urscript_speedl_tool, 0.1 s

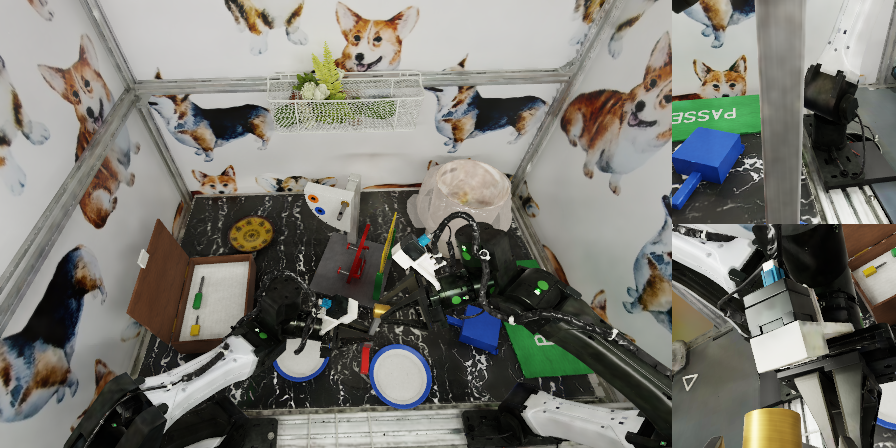R 83 560 268, -93 33 -12, 7 50 86, 47. L 55 665 265, 98 12 -13, -13 -1 -99, 10. Camera 894, -1 77 63, 100 1 0

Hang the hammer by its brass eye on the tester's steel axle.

speedl(in_tool([0.000, 0.000, 0.000, 0.00, 0.00, 0.00]), a=5) # right
rq_move(123) # right
speedl(in_tool([0.000, 0.000, 0.000, 0.00, 0.00, 0.00]), a=5) # left
rq_move(255) # left
